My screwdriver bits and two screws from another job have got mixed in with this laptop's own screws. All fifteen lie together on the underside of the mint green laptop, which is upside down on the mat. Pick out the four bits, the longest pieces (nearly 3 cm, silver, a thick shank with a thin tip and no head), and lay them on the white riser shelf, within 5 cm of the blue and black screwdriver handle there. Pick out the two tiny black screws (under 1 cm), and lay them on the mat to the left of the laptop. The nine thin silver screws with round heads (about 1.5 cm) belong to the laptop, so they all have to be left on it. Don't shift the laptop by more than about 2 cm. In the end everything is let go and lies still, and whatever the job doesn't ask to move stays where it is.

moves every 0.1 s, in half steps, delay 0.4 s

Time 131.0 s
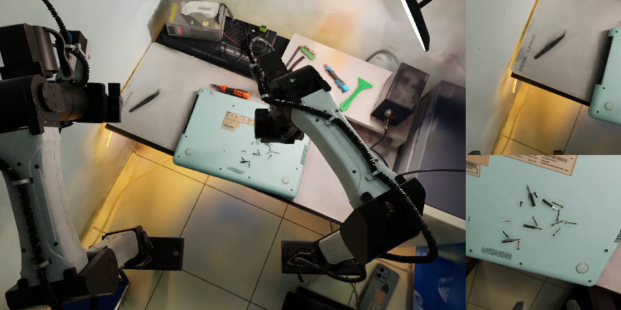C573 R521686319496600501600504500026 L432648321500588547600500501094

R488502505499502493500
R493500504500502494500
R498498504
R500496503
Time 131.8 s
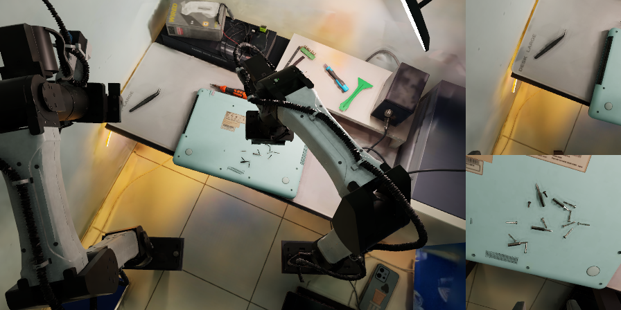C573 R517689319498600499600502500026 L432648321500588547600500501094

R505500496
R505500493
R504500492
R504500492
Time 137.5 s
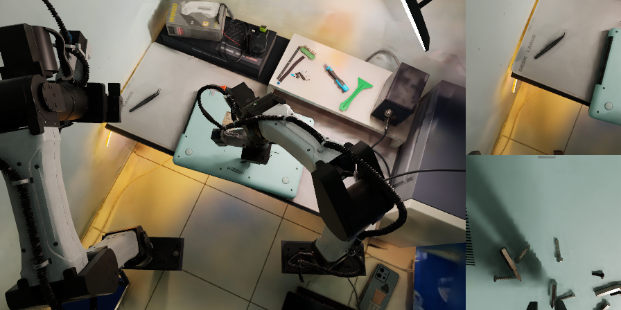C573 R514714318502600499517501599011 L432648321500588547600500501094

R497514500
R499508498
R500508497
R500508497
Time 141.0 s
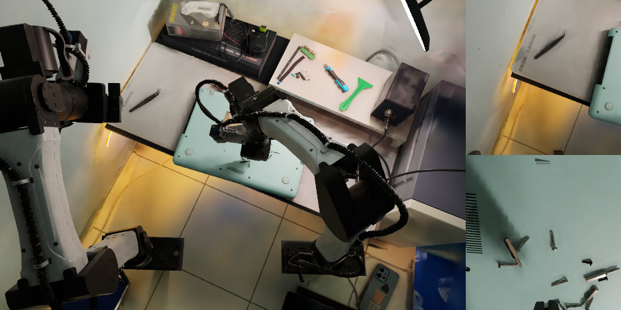C573 R513708319502600499517501599003 L432648321500588547600500501094

hold
hold
hold
R515494521500498500498
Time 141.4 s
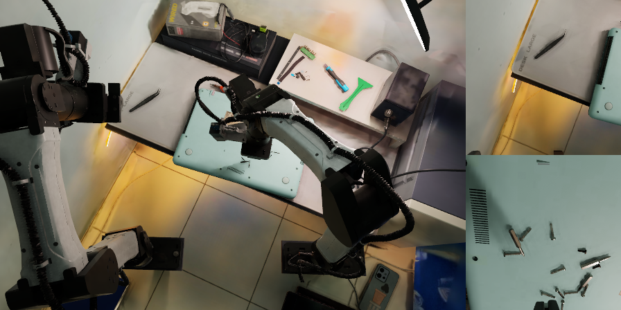C573 R513705319501600500516500599003 L432648321500588547600500501094

R531486537500496500498
R549480555500494500498
R566484562499492498498
R572490560495490497498
R570498558493488495498
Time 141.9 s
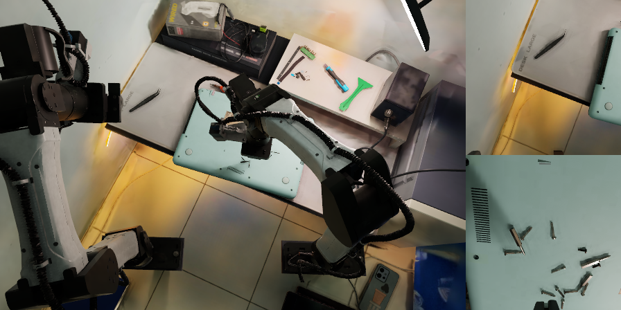C573 R513704319501600501515499599003 L432648321500588547600500501094

R569504557490486495498
R572506557490486495498
R555510540490488495498
R555514540492488496498
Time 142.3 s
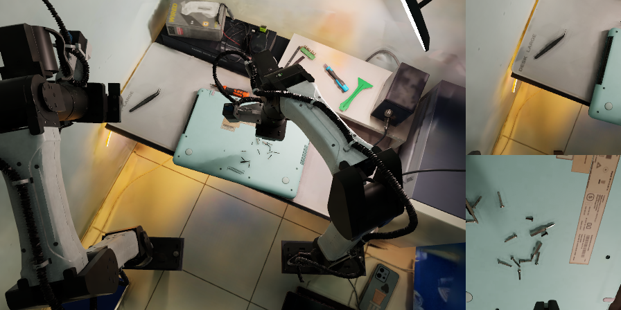C573 R521697330499600505514495599003 L432648321500588547600500501094

R557516543492488496498
R569516557492490496498
R560520546492494496498
R559524545490492498498
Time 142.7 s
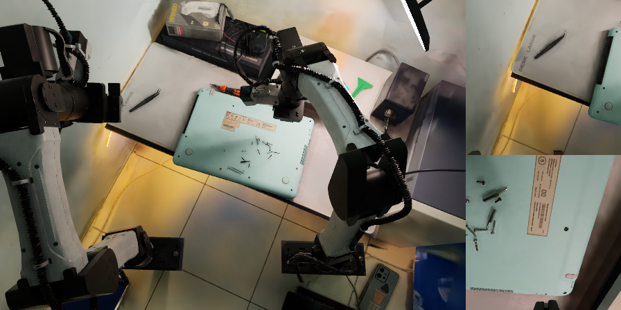C573 R530694340499600506510494599003 L432648321500588547600500501094

R559526545489490496498
R566526557490490498498
R560530541490492498498
R561530538490492498498
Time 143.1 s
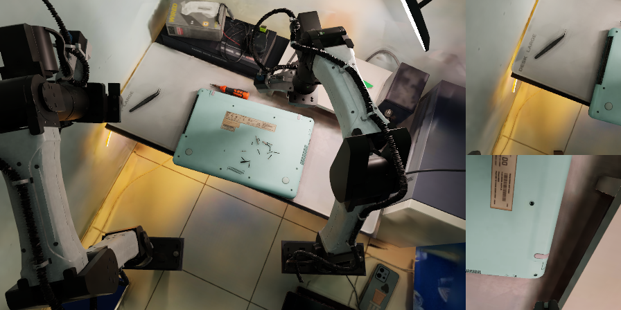C573 R538692349499600507508493599003 L432648321500588547600500501094

R560530541487490498498
R569528557490490498498
R560534541489492499498
R551556520486494499498
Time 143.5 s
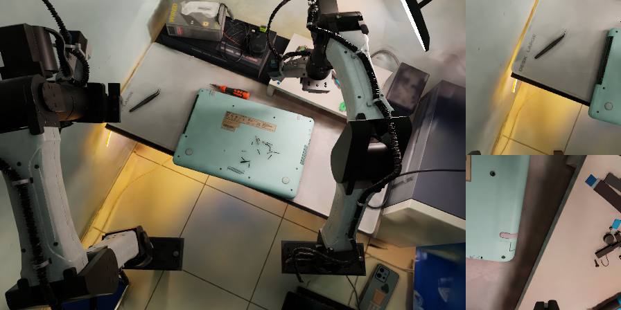C573 R547692358500600508504492600003 L432648321500588547600500501094

R537568510484492500498
R533574514486494499498
R533572517489496499498
R531562515492498499498
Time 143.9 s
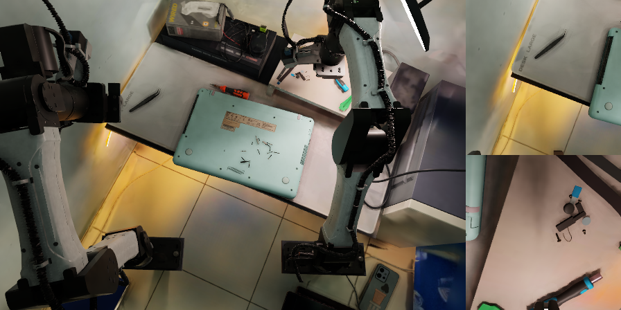C573 R555691367501600510501490600003 L432648321500588547600500501094

R524556513493498501498
R520554514
R516556513494500500498
R516558513493500501498
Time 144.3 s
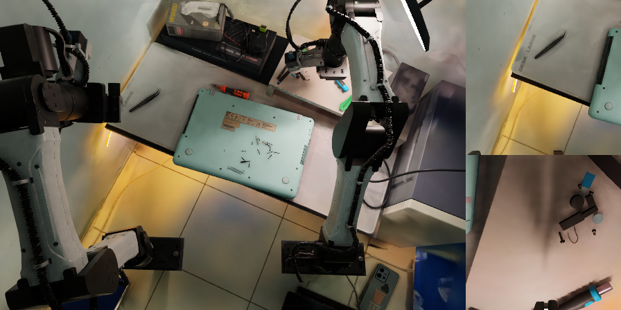C573 R557697368501600505498495600003 L432648321500588547600500501094

R517560511493502501498
R516562510493502501498
R516554510
R516548510
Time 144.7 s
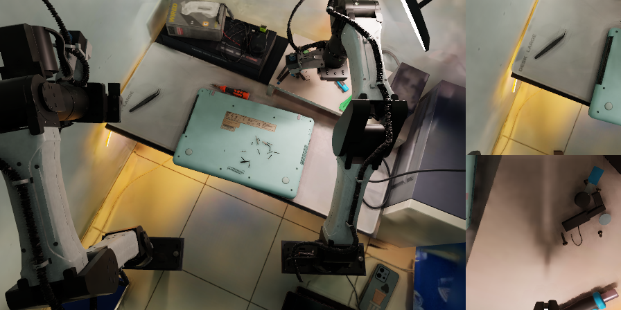C573 R558699368501600504497496600003 L432648321500588547600500501094

R516548507
R516548507493502501498
R515548506493502501498
R515548506493502501498
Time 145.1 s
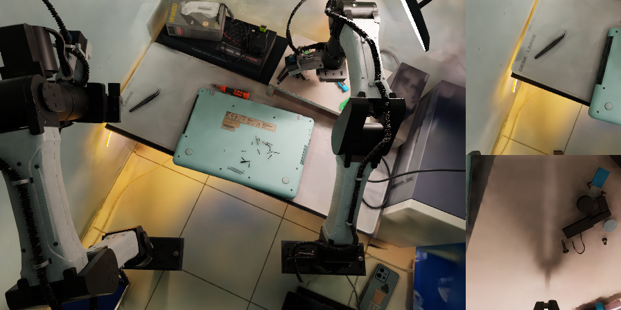C573 R558702369501600503496497600003 L432648321500588547600500501094

R515538506
R510520505
R503506503
R500506500
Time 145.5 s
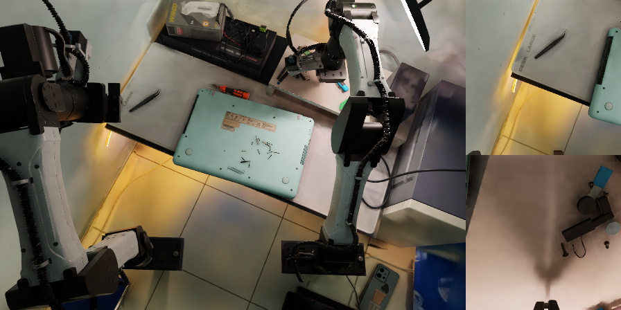C573 R559704369501600501497499600003 L432648321500588547600500501094

R499506498
R499506498
R499506498
R499506498
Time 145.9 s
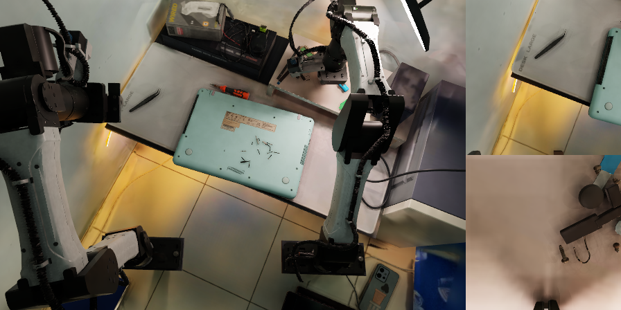C573 R560707370501600500497500600003 L432648321500588547600500501094

R499506498
R499506498
R499506498
R499506498
R499502498
R499498498
R499498498500500500514
R500498500500500500508
R499498498500500500505
R499500490
R498500491
R498500491
R501500492
R499486493500500500500
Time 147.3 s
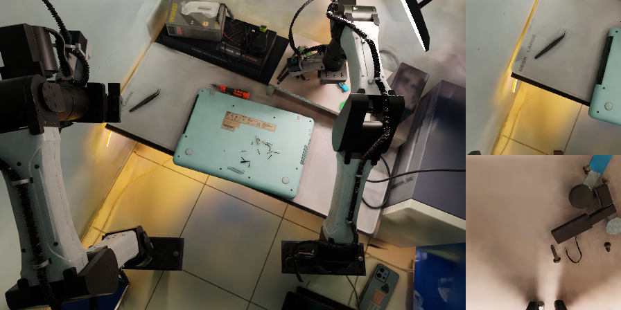C573 R560707371500600502497498600011 L432648321500588547600500501094

R500472494503500500500
R499456496507500499500
R499440496512500498500
R500426497514500498500
R499414498517500499500
R493406495518510500500
R488400489517522501500
R472410476514538501500
R461422463508550504500
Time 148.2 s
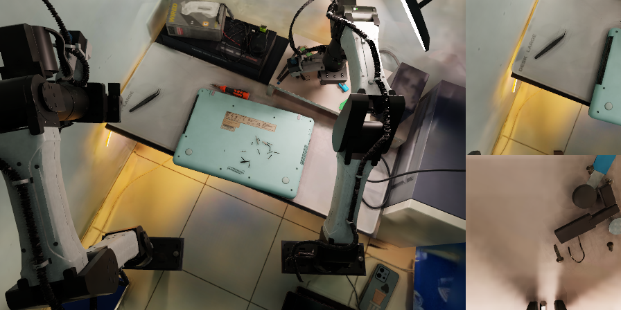C573 R560707370500600502497498600011 L432648321500588547600500501094

R443438448507556505500
R431444446507558505500
R424446447510560505500
R426446455514562504500
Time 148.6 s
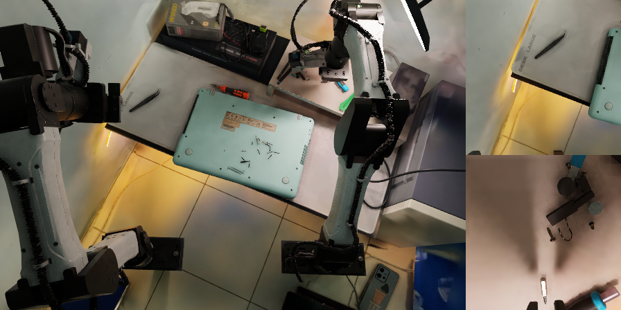C573 R560701369501600505507495600011 L432648321500588547600500501094

R427448457515566503500
R427450457514566504500
R427452460514566504500
R427454457514566504500
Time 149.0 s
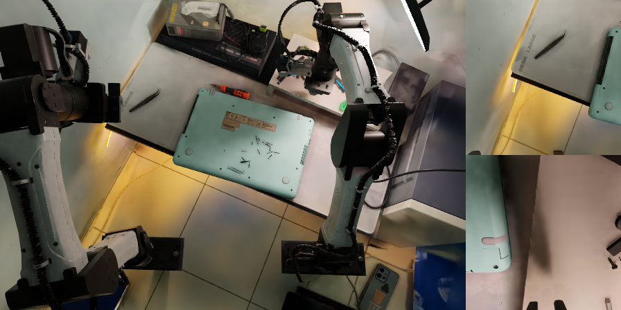C573 R550702358501600499530501595011 L432648321500588547600500501094

R427456457514568504500
R426456455514568504500
R426456455514568504500
R427458454514568504500
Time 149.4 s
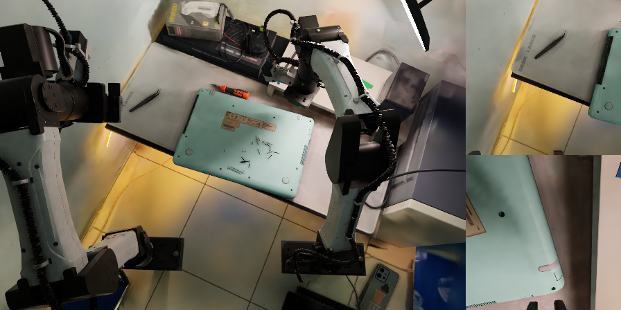C573 R540702349501600497555502584011 L432648321500588547600500501094

R426460453513568502500
R427460454513568502500
R448458473514552504500
R454460476514550504500
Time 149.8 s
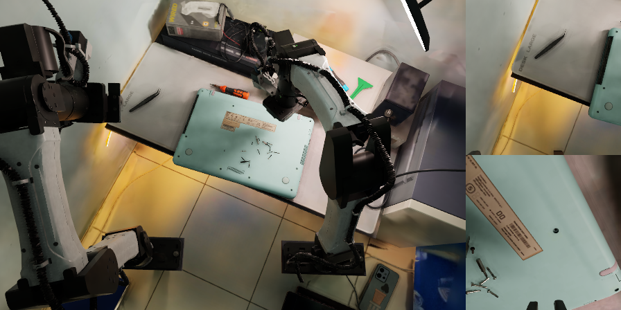C573 R529703340502600495575502566011 L432648321500588547600500501094

R459460480515548506500
R459460477514546504500
R460466481512542505500
R468470490514542507500
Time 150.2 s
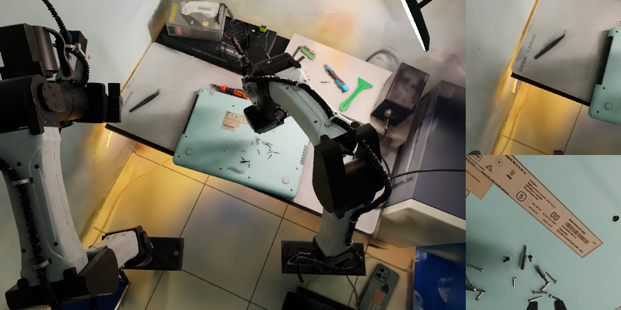C573 R519704332503600494589500545011 L432648321500588547600500501094

R478474495514538507500
R479474497514534507500
R479466500514524507500
R480466504514524507500
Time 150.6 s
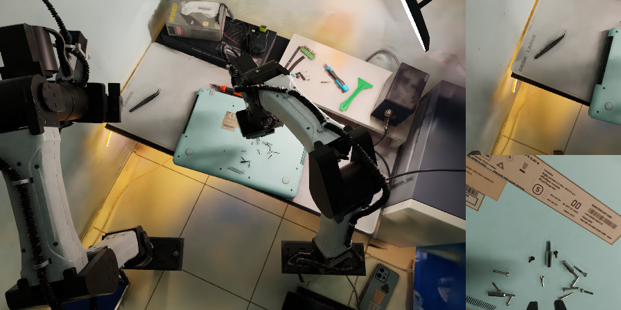C573 R515705328504600494596498528011 L432648321500588547600500501094

R484470506514524507500
R485476504512526505500
R487476503512522505500
R485470504512516505500
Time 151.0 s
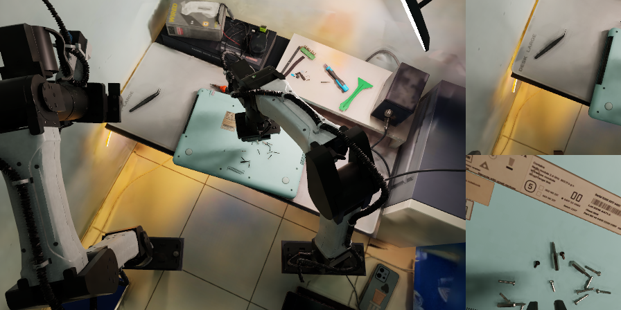C573 R514708327504600493599497515011 L432648321500588547600500501094

R485468504512512505500
R485464504512508505500
R485464504511506507500
R488464505511504507500
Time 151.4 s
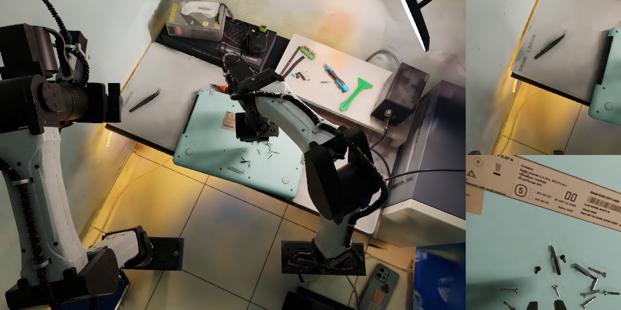C573 R514709327504600494600497505011 L432648321500588547600500501094

R488464505511504507500
R488464505510502505500
R491472505508502504500
R495484504
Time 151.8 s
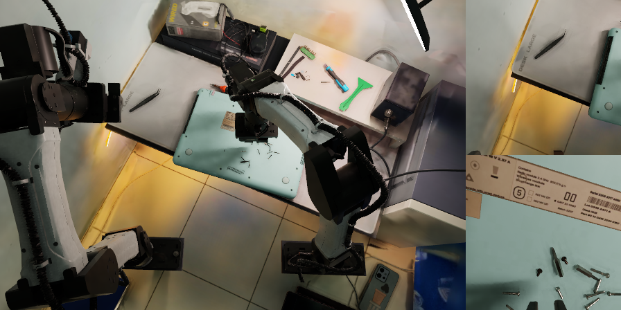C573 R513710327503600494600497502011 L432648321500588547600500501094

R498492504
R498494504
R498494504
R498494504
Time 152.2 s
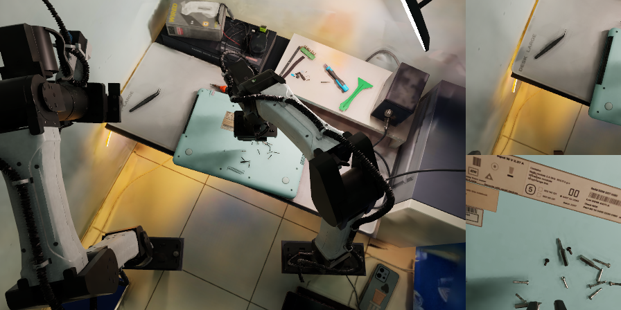C573 R512706327501600498600499501011 L432648321500588547600500501094

R500496503
hold
hold
R503502497
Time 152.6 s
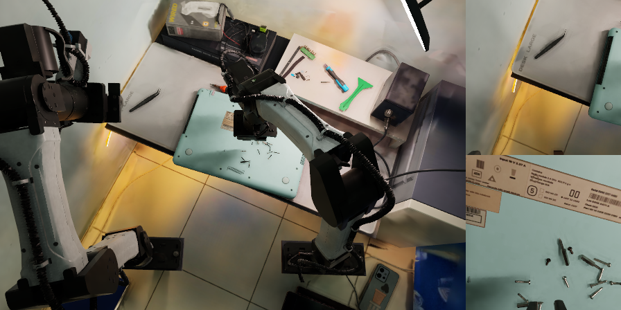C573 R512706327501600499600499501011 L432648321500588547600500501094

R503502497
R503500497
R503500497
hold
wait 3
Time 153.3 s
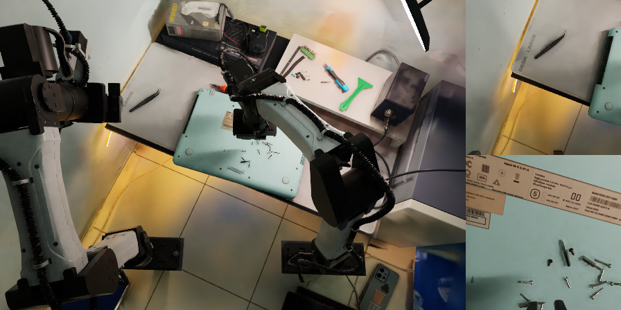C573 R511705328500600499600500501011 L432648321500588547600500501094

hold
R502516499500502500500
R502532499500504500500
R502546499
R502554499500506500500
R500554500500508500500
R498550504501508502500
R497548503501508502500
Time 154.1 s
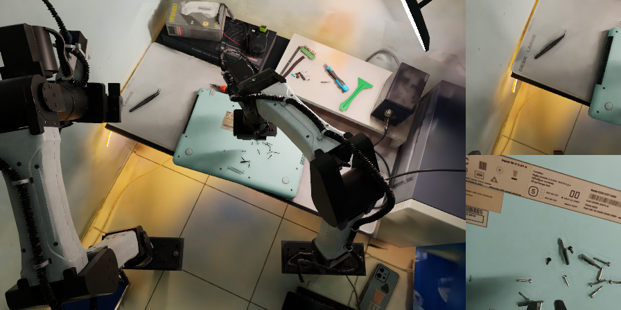C573 R512706327501600498600499500011 L432648321500588547600500501094

R498550501
R498550501
R498550501
R500550500
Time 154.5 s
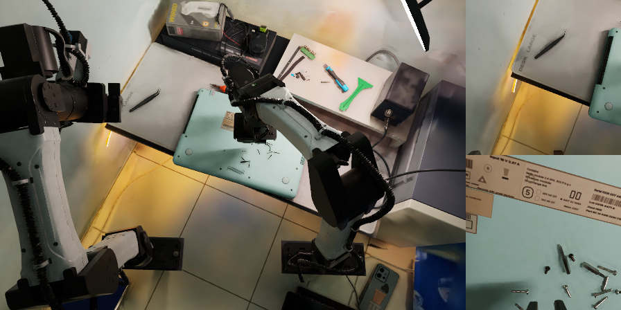C573 R512709327500600499600500499011 L432648321500588547600500501094

R502548499
R500544497
R500540497
R502538496
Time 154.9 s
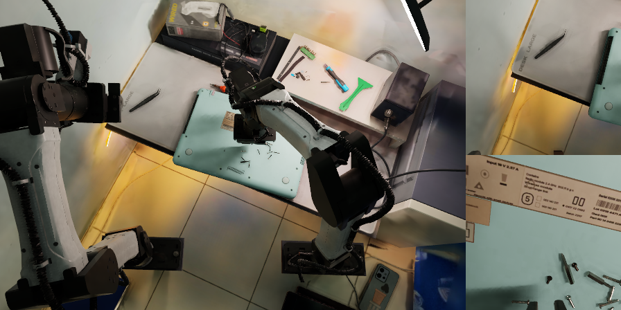C573 R512711327499600500600501498011 L432648321500588547600500501094

R502538496495502497500
R503538495495502497500
R503532495
R502518496
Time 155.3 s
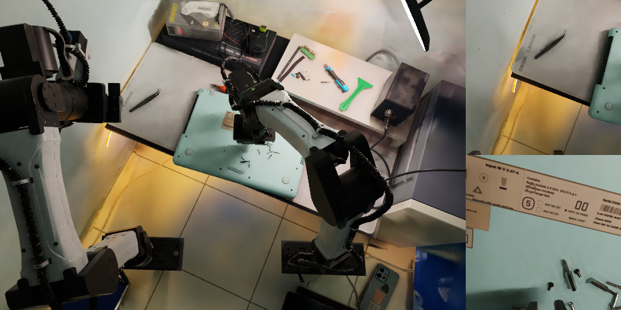C573 R511712327499600501600501498011 L432648321500588547600500501094

R498504501
hold
hold
R500502500500500500489
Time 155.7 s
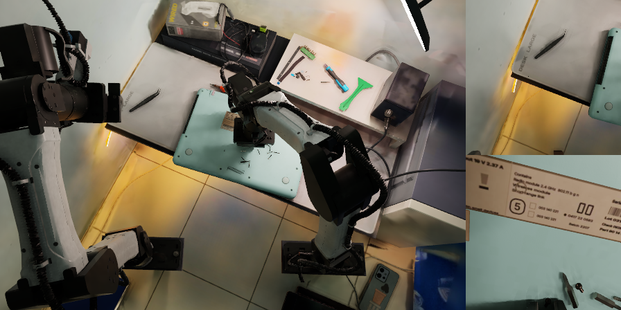C573 R512717326501600498600499497011 L432648321500588547600500501094

R500502500500500500489
hold
R504502499
hold
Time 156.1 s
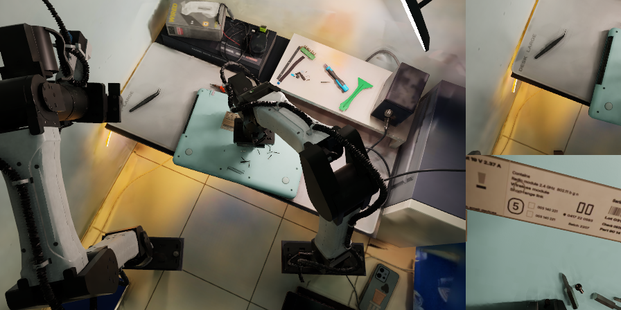C573 R512717326500600498600500497006 L432648321500588547600500501094

R504484499
R504466499
R504436499
R504406499
R501412502
R503432497
R509452489
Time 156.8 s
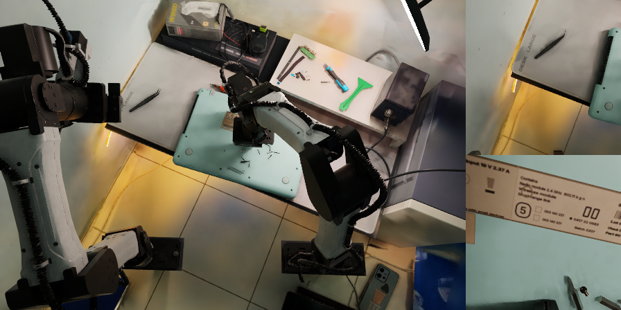C573 R511716327500600498600500497002 L432648321500588547600500501094

R508460494
R505460496
R503460500
R501462502505500503499
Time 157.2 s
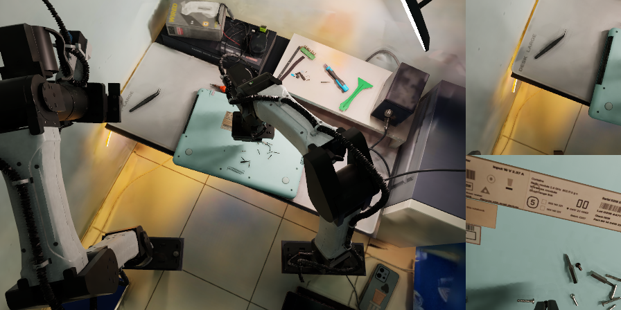C573 R511710327500600497600499497002 L432648321500588547600500501094

R500472503
R501488502
hold
R501504502
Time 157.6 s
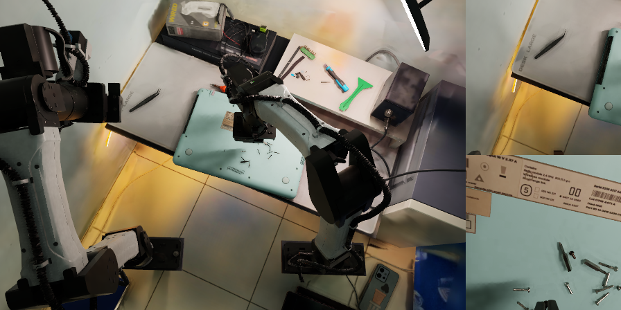C573 R512708326501600497600499497002 L432648321500588547600500501094

R500504503
R500504503
R500504503
R500504503
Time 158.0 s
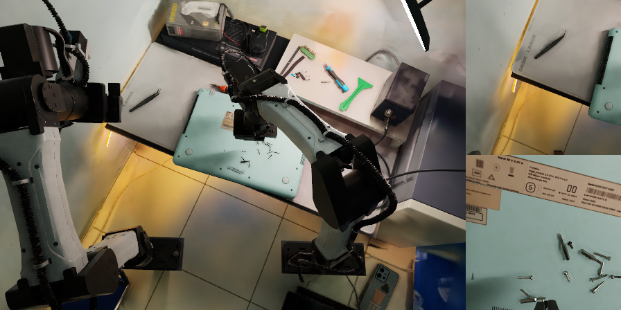C573 R512705326500600498600500497002 L432648321500588547600500501094

R498504501
R498504501
R498504501
R500504503
R478504508503500500499
R456506513505500503499
R429508521507500505499
R412512522508500506499
R414514523508502506499
R414514525509504508499
R411512528511506509499
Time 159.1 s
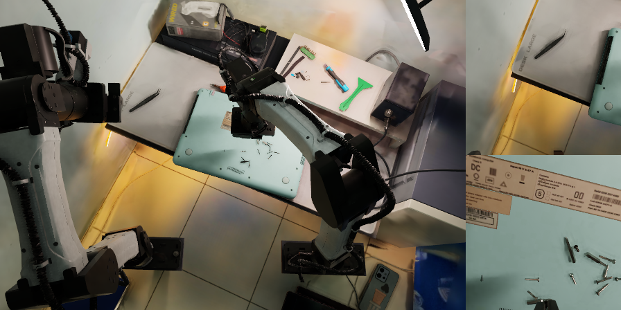C573 R509704328499600500600501497002 L432648321500588547600500501094

R405514530512506511499
R404514529510506512499
R402516530510504512499
R402514533509504514499
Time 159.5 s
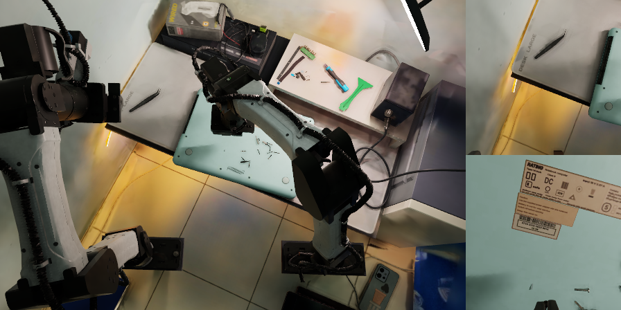C573 R496704331496600504600504499002 L432648321500588547600500501094

R401516531509504514499
R400516527509504514499
R400516524509504514499
R402526523509504514499
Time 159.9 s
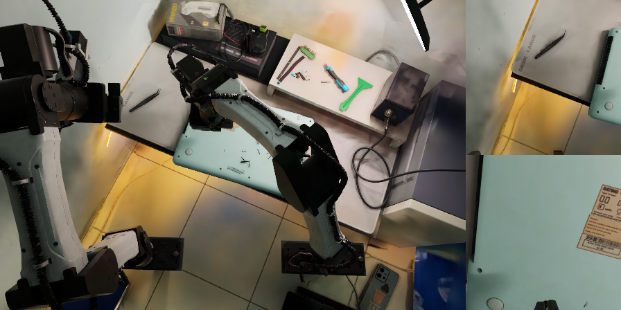C573 R482704335492599508600508499002 L432648321500588547600500501094

R404536523506504513499
R410544524506504513499
R430558520505502509499
R452564512501502504499
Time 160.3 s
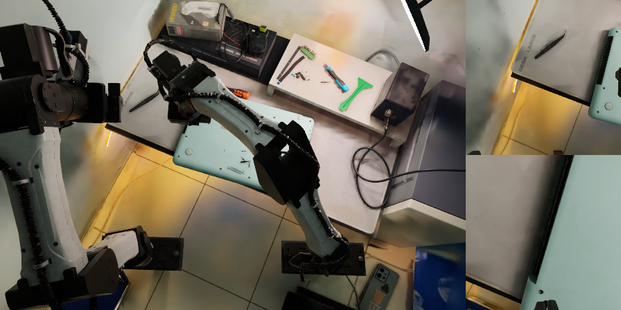C573 R468705339485598514599515499002 L432648321500588547600500501094

R467562507
R469554510
R471546509
R474542506501502504499
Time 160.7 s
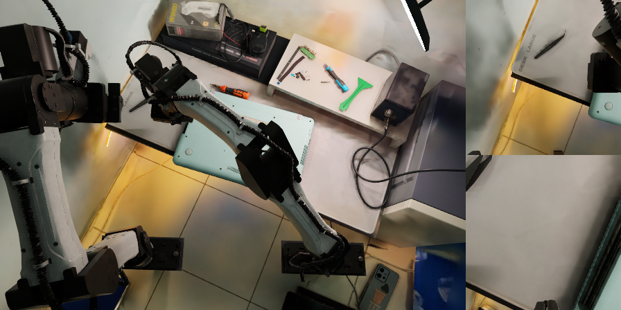C573 R457709342482597516598519499002 L432648321500588547600500501094

R477542504
R480542501
R480540501501500502499
R480538501
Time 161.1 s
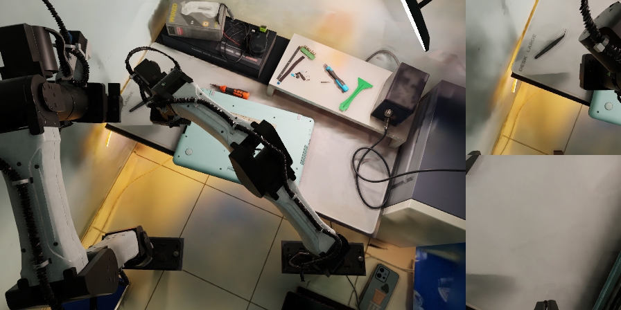C573 R455716343482597515598518498002 L432648321500588547600500501094

R482542500498500501499
R484538500
R484530500
R483522501
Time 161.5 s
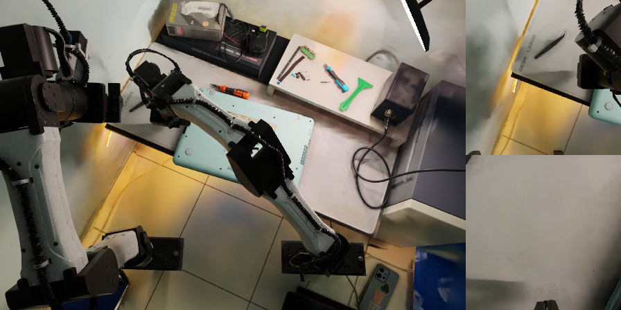C573 R455718343483597515598518498002 L432648321500588547600500501094

R483520501
R483520501
R483520501
R484518500
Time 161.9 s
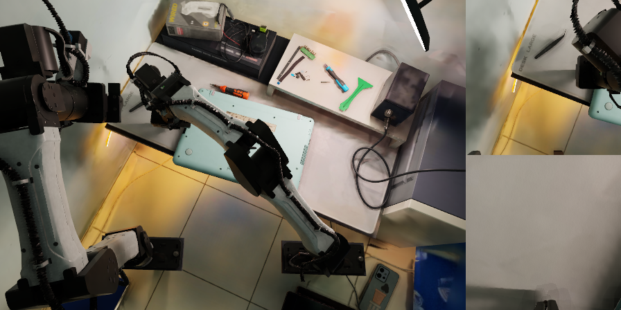C573 R455721343484598514599517498002 L432648321500588547600500501094

R487514498
R492508496
R496508498
R499508496
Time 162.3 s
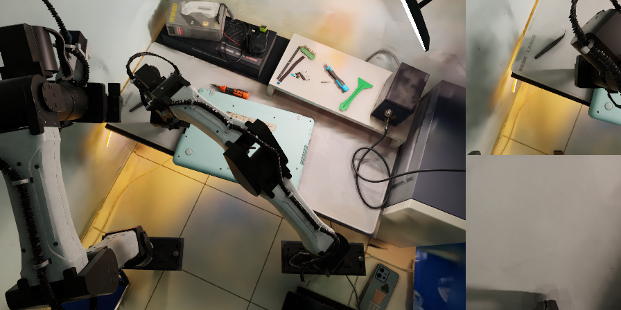C573 R454722343483598514598517498002 L432648321500588547600500501094

R500508497
R500508497
R500508497
R502508496
